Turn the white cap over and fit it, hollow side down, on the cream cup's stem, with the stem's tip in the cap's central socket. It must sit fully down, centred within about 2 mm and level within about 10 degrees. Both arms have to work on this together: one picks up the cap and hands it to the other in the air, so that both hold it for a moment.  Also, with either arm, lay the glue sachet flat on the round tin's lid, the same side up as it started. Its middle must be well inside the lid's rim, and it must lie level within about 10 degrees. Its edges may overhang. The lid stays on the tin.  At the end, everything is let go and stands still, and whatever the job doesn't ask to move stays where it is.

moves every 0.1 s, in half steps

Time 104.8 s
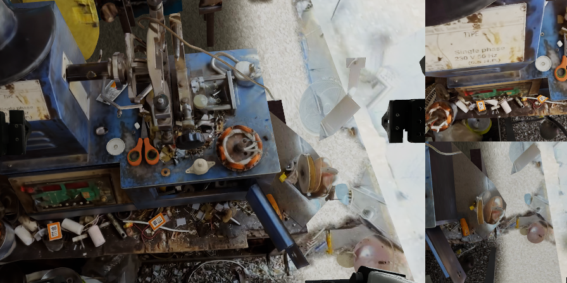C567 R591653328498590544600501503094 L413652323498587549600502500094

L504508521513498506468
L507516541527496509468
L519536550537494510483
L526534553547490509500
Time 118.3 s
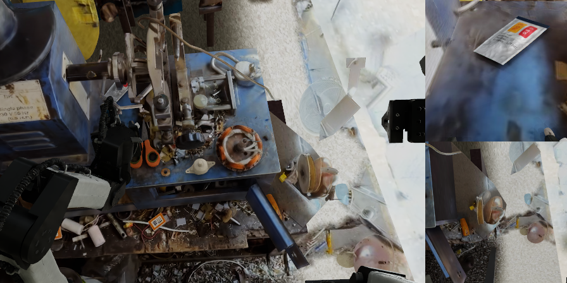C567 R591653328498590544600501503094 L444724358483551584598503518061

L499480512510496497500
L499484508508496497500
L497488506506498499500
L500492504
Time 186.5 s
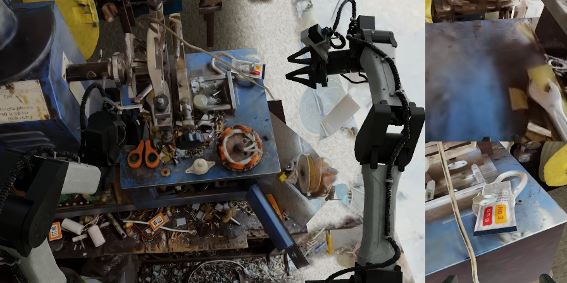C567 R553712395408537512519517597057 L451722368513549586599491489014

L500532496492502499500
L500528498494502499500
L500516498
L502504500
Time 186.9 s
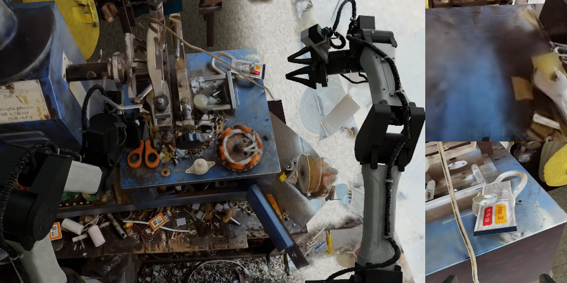C567 R553712395408537512519517597057 L450726367514551585599491489014

hold
hold
hold
L500500500500500500495
L500500500500500500495
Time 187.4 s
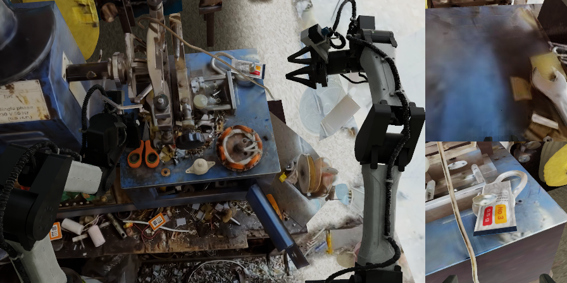C567 R553712395408537512519517597057 L451726367514551585599491489011

L500500500500498500495
L500500500500500500495
L500500500500500500495
L500500500500498500495
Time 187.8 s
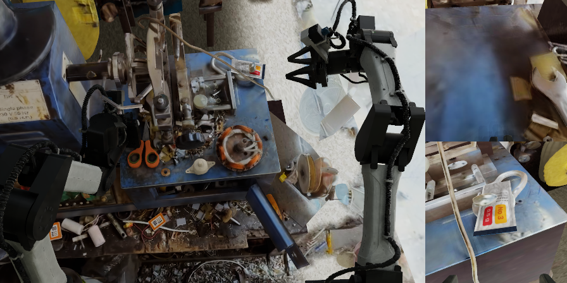C567 R553712395408537512519517597057 L451725367514551585599491489005

L500500500500498500495
hold
L500500500500500500506
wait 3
L500494502502500500500
L498490502504500500500
L485486504508494503500
L473484505507486507500
L459490505507482509500
L445498504503478510500
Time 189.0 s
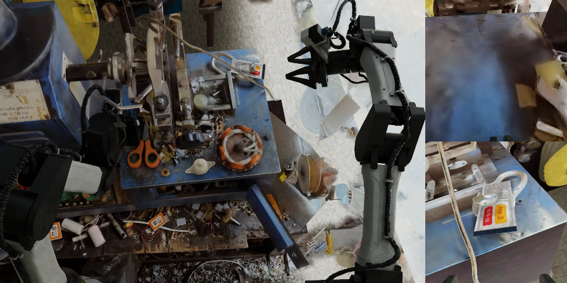C567 R553712395408537512519517597057 L449724369511549587599492492005

L451502505503482510500
L457506503501486510500
L470508503501492508500
L475506503501494506500
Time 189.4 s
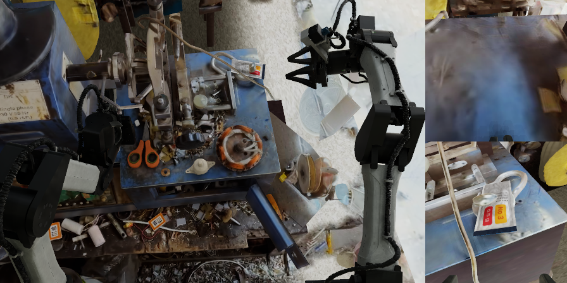C567 R553712395408537512519517597057 L445725369506548587600494497005

L480506502501494506500
L484506500499496506500
L486504500499496506514
L486502500500496504511
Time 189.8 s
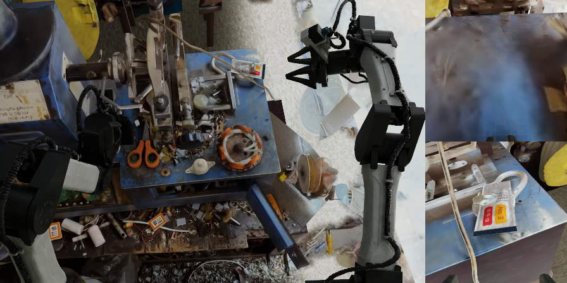C567 R553712395408537512519517597057 L444725369505548587600495497013

L486502500500496504507
L486500500
L486500500
L488500501
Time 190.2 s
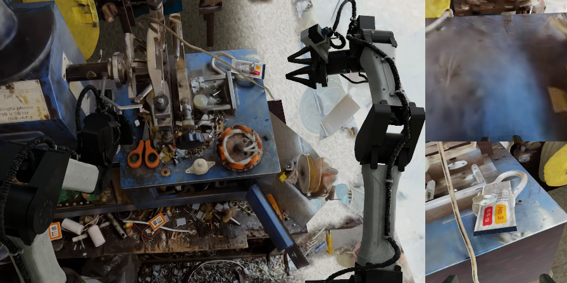C567 R553712395408537512519517597057 L443726370504548587600496498016

L492496499
L496492500500496504500
L504492498500496500500
L510492499502496498500
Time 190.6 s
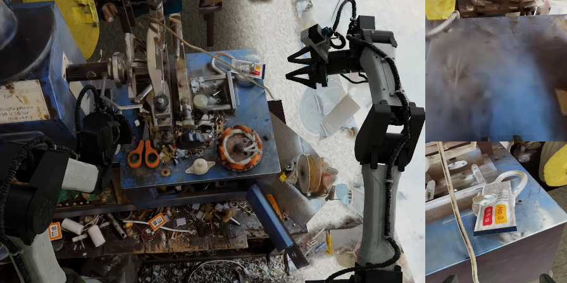C567 R553712395408537512519517597057 L442725370502548588600497500016

L518494498501498494500
L525494497501498492500
L523490494501498490500
L519488494501498490500
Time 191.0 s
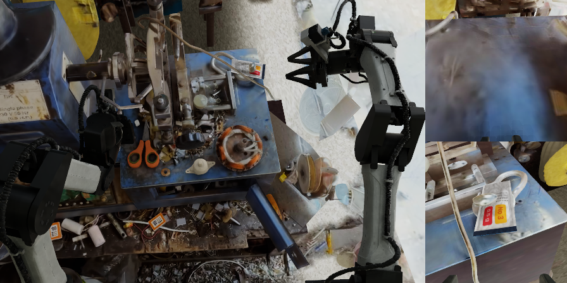C567 R553712395408537512519517597057 L443725370501548588600496501016

L508494479495498491500
L504500462489498495500
L493500441482492502500
L481498421479488508500
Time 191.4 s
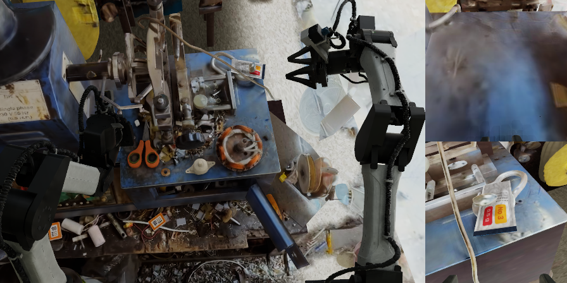C567 R553712395408537512519517597057 L443725368500550587600496502016

L480502409473486507500
L483512403469486507500
L489522404465488504500
L493530405464490502500
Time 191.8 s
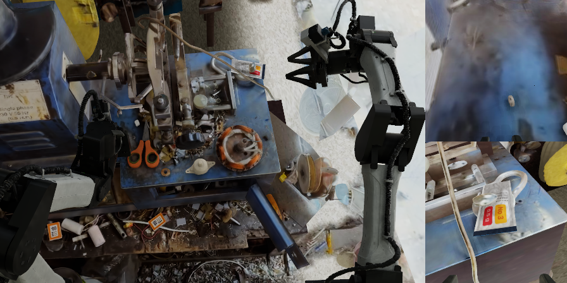C567 R553712395408537512519517597057 L441723357493558581600500508016

L492530413462490500500
L489528416462490500500
L486522424464490500500
L486514428464490500500
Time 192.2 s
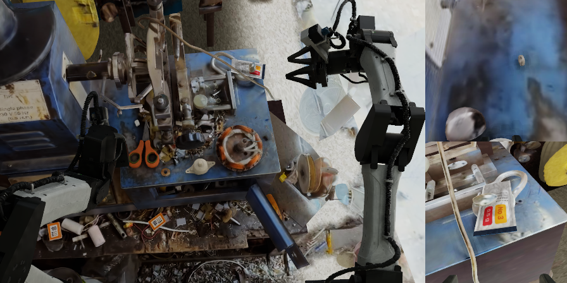C567 R553712395408537512519517597057 L439725349490569572599502512016

L486500442470488499500
L489486454476488497500
L491476473487488494500
L494468485495490493500
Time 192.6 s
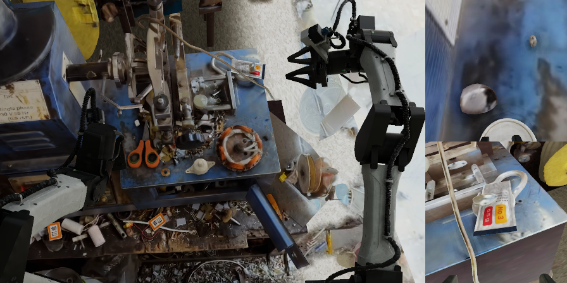C567 R553712395408537512519517597057 L438724345488575565599502515016

L497476488497492494500
L497482488496494496500
L497490488496496498500
L497490488
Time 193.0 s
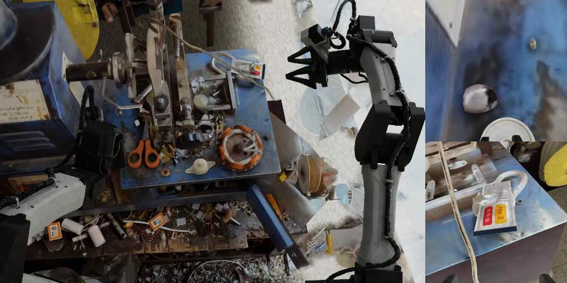C567 R553712395408537512519517597057 L438722345488575565599501517016

L499488490
L499488490
L499488492
L500492496
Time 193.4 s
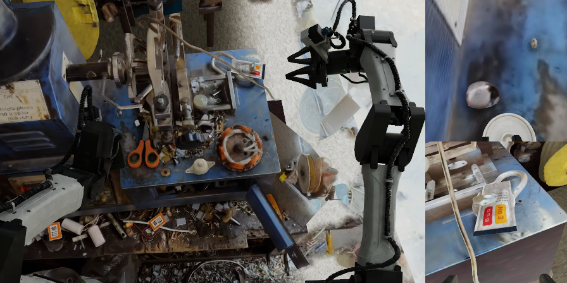C567 R553712395408537512519517597057 L438721344488576564598501518016

L500498496
hold
hold
hold
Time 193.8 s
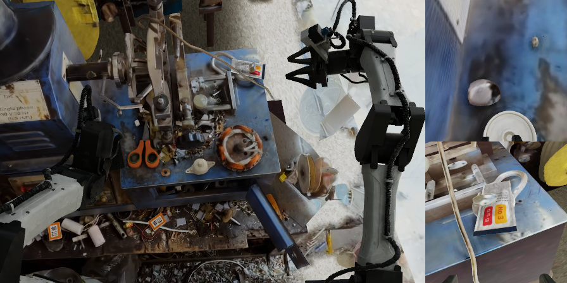C567 R553712395408537512519517597057 L438720343488576564598500518016

hold
L496496504502500498500
L491494509504502496500
L485496508
L481502508504502498500
L489504509
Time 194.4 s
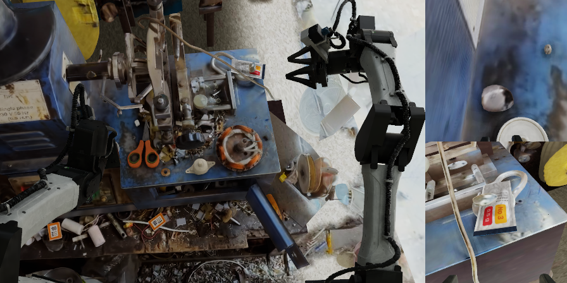C567 R553712395408537512519517597057 L435720344486576564598500521016

L497508508504506498500
L501512506502506498500
L506516505502506498500
L504524502500506498500
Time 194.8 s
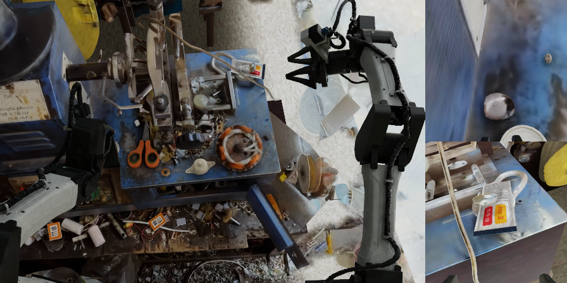C567 R553712395408537512519517597057 L434719346486574566598499522016

L504530498498506498500
L504536496496506500500
L503544492494506499500
L501548490494506499500
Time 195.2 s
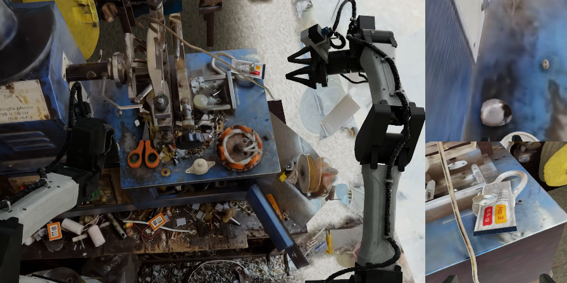C567 R553712395408537512519517597057 L435719347486573567598498522016

L501550488494506499500
L502550484492506501500
L500550482490506501500
L500548480490506501500
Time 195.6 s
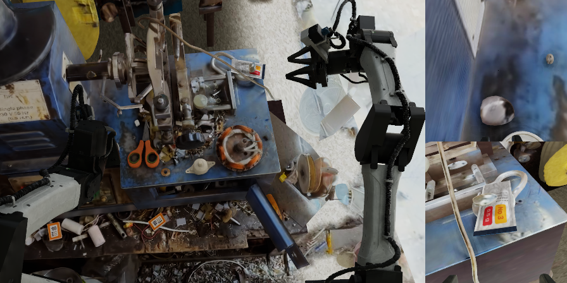C567 R553712395408537512519517597057 L434721346486573567598499522016

L500544480490506501500
L500540482490506501500
L502538484492506501500
L502536484492506501500
L502536484492506499500
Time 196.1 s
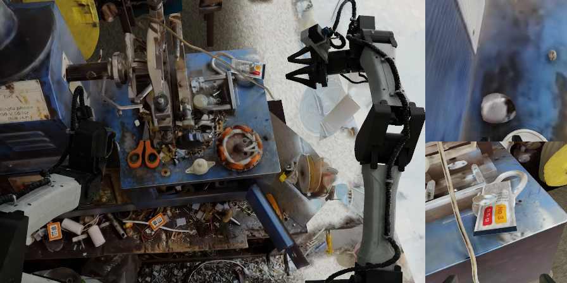C567 R553712395408537512519517597057 L434722346486574566598499522016

L502536484492506499500
L502532486492506499500
L501516494496504500500
L500506498
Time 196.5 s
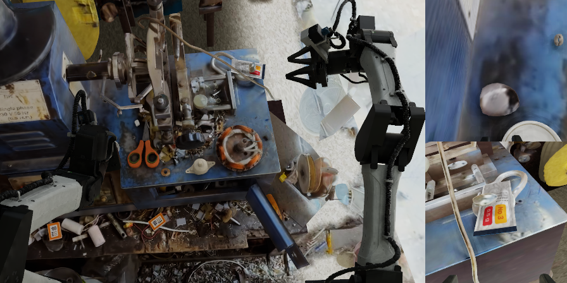C567 R553712395408537512519517597057 L434726345487575565598500520016

L500506496
L500506496
L498506496
L498506496
L498506496
L498506496
L498506496
L498504496
L498504496
L498504496
L498504496
L498504496
L498504496
L498504496
L498504496
L498504496
L498504496
L498504496498500500495
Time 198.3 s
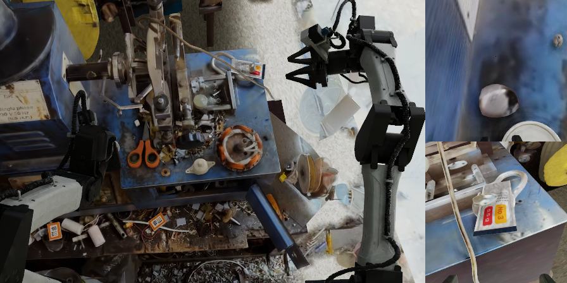C567 R553712395408537512519517597057 L435726345488575565598499519015

L500504496498500500495
L498504496498500500494
L498504496498500502495
L496504496498500502495
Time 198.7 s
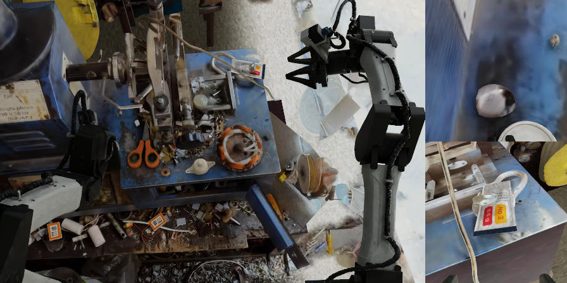C567 R553712395408537512519517597057 L435726345489575565598499519006

L496504496498500502495
L500504496498500502495
L500504496
L500502496
hold
L499486490494500501506
L498470484490500503500
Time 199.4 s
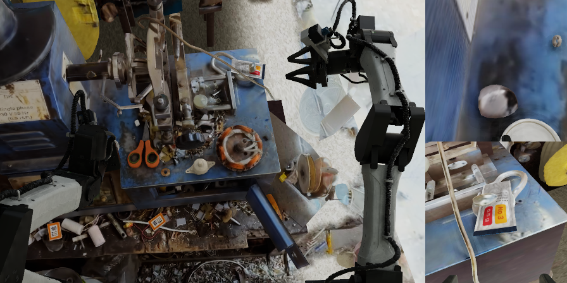C567 R553712395408537512519517597057 L434726344488576564598499519003

L497460488494500503500
L500452498500500502500
L503450510506500501500
L504448519512500499500
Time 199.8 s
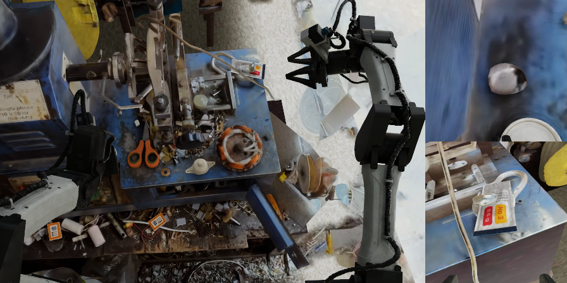C567 R553712395408537512519517597057 L434726340487580558598502519003

L508446517514500498500
L512444515519500496500
L512446519521500496500
L511446525523500496500
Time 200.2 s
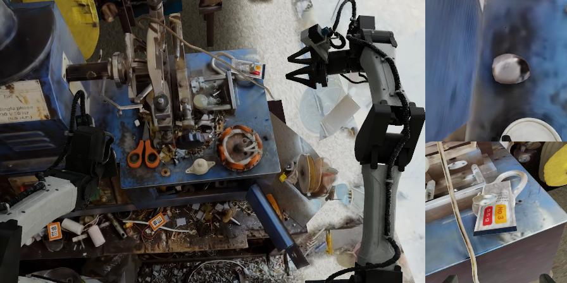C567 R553712395408537512519517597057 L433725338487582556598503519003

L511448527523500496500
L511448529523500496500
L511446531523498496500
L510446533525498495500
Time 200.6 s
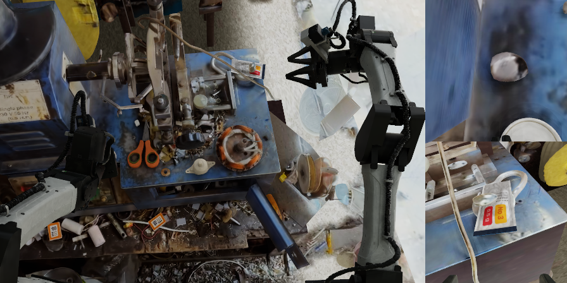C567 R553712395408537512519517597057 L434724338487581557598503518003

L507452531523498496500
L503464528519498496500
L502476522512498497500
L502484516508498499500
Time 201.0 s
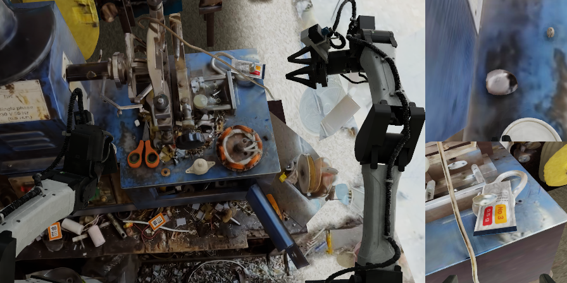C567 R553712395408537512519517597057 L434720340488578562598501518003

L501488512506498499500
L501490510
L501492508
L501494506
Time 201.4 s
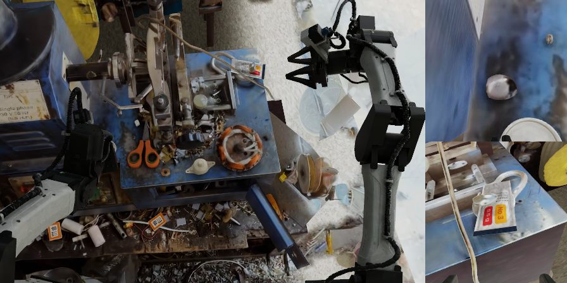C567 R553712395408537512519517597057 L434720341488576563598500519003

L502494504
L502496504
L502496504
hold
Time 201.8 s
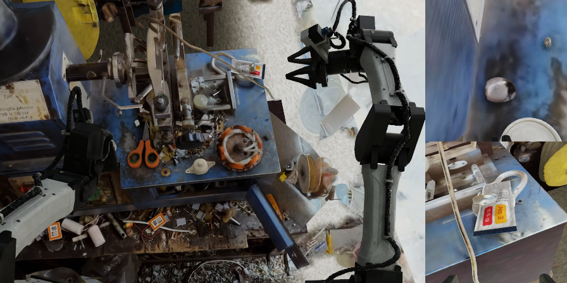C567 R553712395408537512519517597057 L435719342488576564598500519003

hold
hold
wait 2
R492488497492502499500 L509484477502500500500
R483476494486506496500 L519466458504502500500
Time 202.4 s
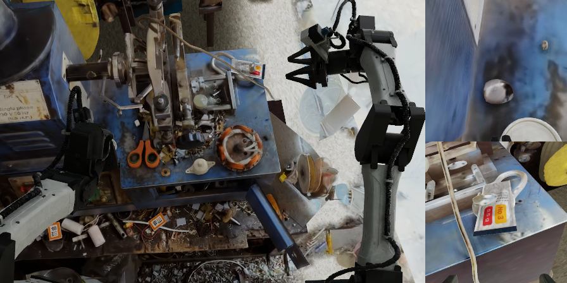C567 R553713395408537512520519596057 L436716342489574566598499518003

R468456480470510499500 L538442452519506496500
R457434471462512498500 L544444447525506495500
R445404470464512498500 L540462450529506493500
R441392467464514498500 L536466464531506491500
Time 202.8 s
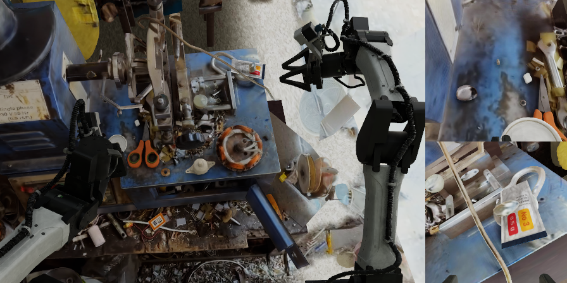C567 R548710390408539507523539589057 L445703338496562578599492512003

R444398464460516498500 L530456479540504488500
R448410462456518499500 L533442490544504485500
R450418460456520499500 L535434492548506483500
R449422456454520499500 L537432492548506483500
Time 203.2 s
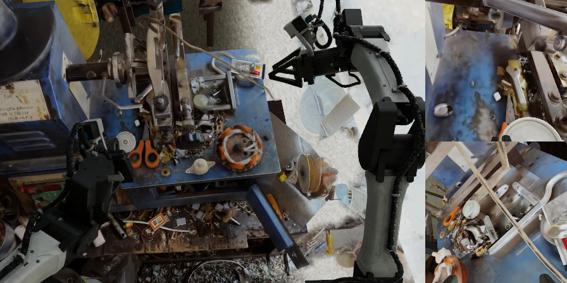C567 R539697381408539503529563572057 L452692335505541591598481503003

R447420454454520499500 L537430490548508483500
R447414456456520499500 L537428490548508483500
R447416454456522499500 L537420490550510483500
R449416452456522497500 L537414490550510483500
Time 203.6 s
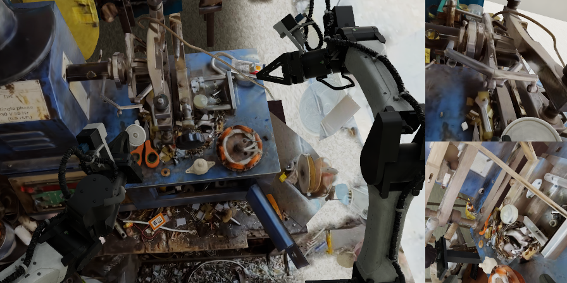C567 R531688373408539500533578553057 L459682334513521597596472493003

R449418452456522497500 L541408493552510482500
R449418452458522499500 L543406495552510482500
R449422450458524499500 L545410495550510483500
R449424448456524499500 L543408493550510483500
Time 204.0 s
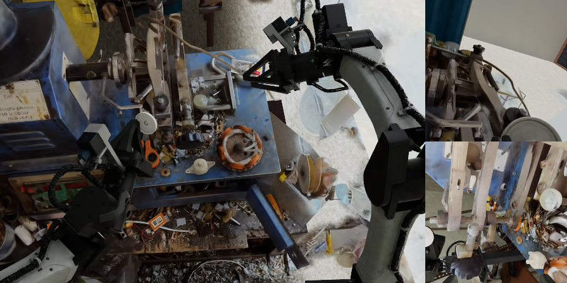C567 R522677362408539497538590524057 L468665334520491598591464478003

R449422452458524499500 L539422494544508489500
R451422452460524500500 L534438498535506494500
R465440470474520499500 L524456499524504499500
R465440470474520501500 L514472498516502502500
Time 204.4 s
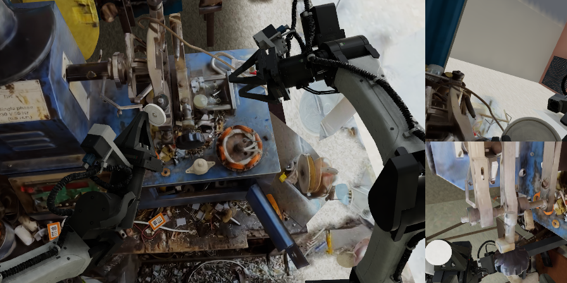C567 R515668354408539496539592500057 L472657334522476595588463470003

R463438468472522501500 L508488499508502505500
R469450474478518500500 L508500501503502506500
R463438468478518502500 L510506501501502508500
R460432465476522501500 L510506501501502508500
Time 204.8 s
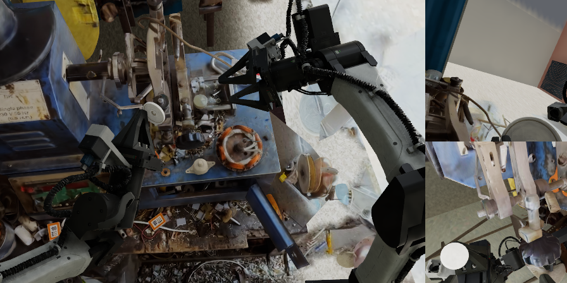C567 R510663348408538495538590479057 L472655334521473594588464470003

R469444474484520502500 L508506503501502506500
R461436469481520504500 L508506503
R457432473479524506500 L506504501
R464444482485520504500 L504500498
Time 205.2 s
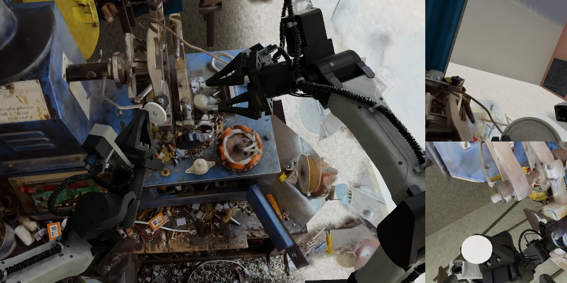C567 R503657342407537495536585462057 L473656335521474594589466470002

R456446479487520507500
R458450483489518507500
R456454483489518507500
R465454490497516506500
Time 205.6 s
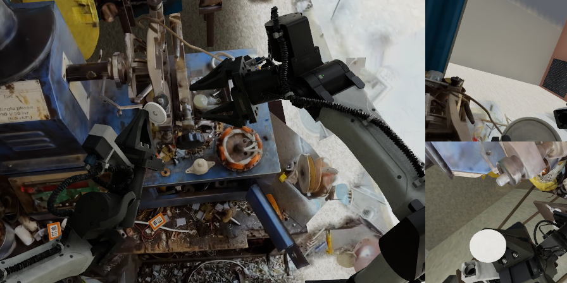C567 R496654337407536495534579450057 L473656335522474594589466470002

R472464495499512506500
R478472496504510504500
R478478496506506505500
R481482494508504505500
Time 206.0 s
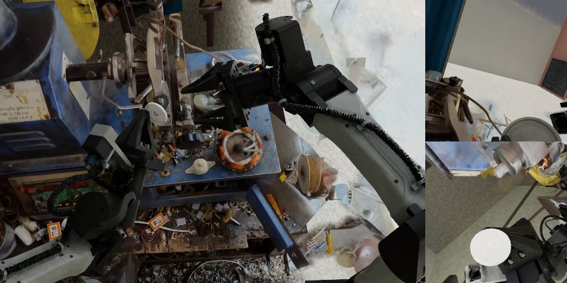C567 R493653335407536494533576444057 L473656334522474594589466469002

R482480496508504505500
R482484498508504505500
R480484498508504505500
R480486498508504503500
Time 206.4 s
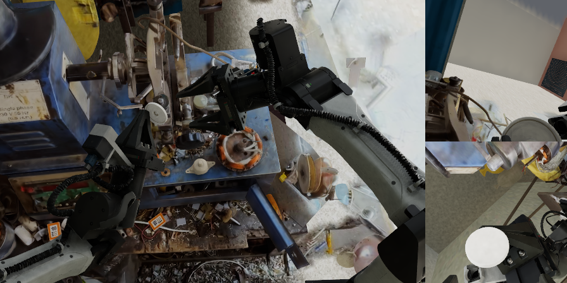C567 R491654333407536492534574442057 L473656334522474594589466469002

R484486500510504503500
R489484507512504503500
R493484509514506504500
R493484511514506504500
R493484511514506504500
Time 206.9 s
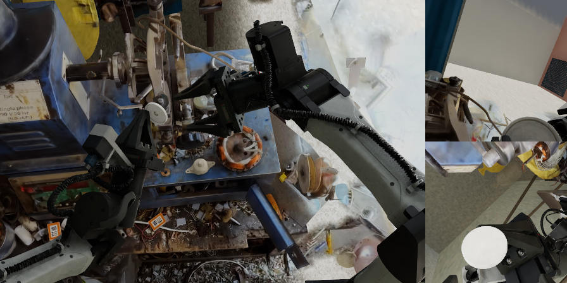C567 R490654332407536491534573441057 L473656334522474594589466469002

R493484509514504504500
R493484507511504505500
R495486506509502505500
R500486502508502503500
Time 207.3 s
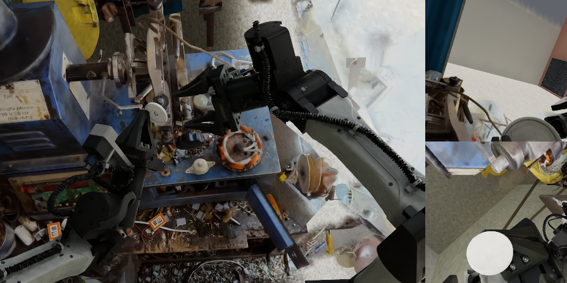C567 R489654333407536494532575443057 L473656334522474594589466469002

R500484500506500503500
R502486498
R500490496
R500492498
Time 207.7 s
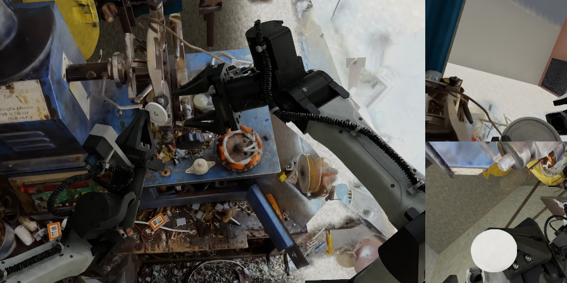C567 R489653333407535495532576444057 L473656334522474594589466469002

R500494498
R500496498
hold
R500496498
hold
R500496500
hold
R500496498
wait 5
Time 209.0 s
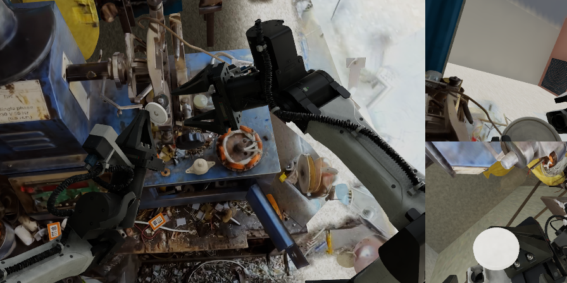C567 R489652333406535495532577444057 L473656334522474594589466469002

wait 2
R489500505504502500500
R477500509506504501500
R467500510508504503500
R462502518508506503500
R464512520504508500500
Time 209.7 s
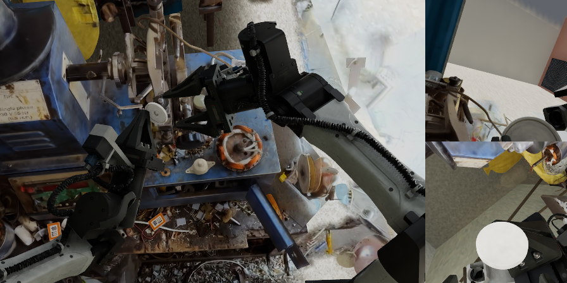C567 R485650331406533494531579448057 L473656334522474594589466469002

R465520522500508498500
R467530523496508496500
R475534527496508496500
R475542527494508495500
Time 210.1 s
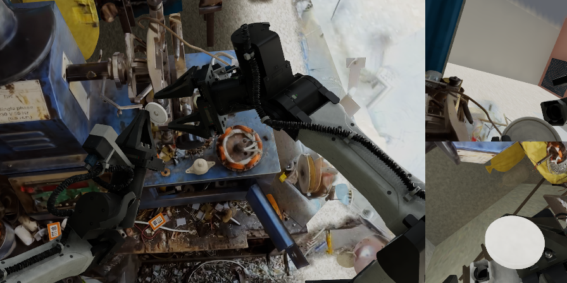C567 R483648330405532494530581449057 L473656334522474594589466469002

R475548527493508493500
R473550525491506493500
R473552523491506493500
R477550526491506493500
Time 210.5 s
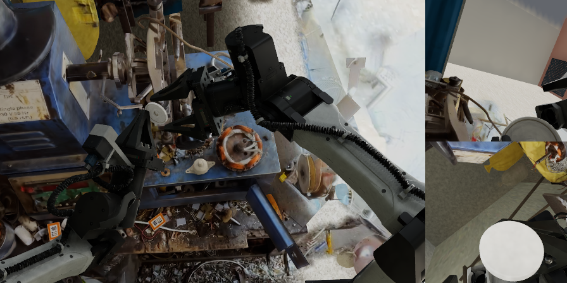C567 R481649329406532493531580448057 L473656334522474594589466469002

R481544526493508493500
R483542526493508493500
R485540528495508493500
R485540528495508493500
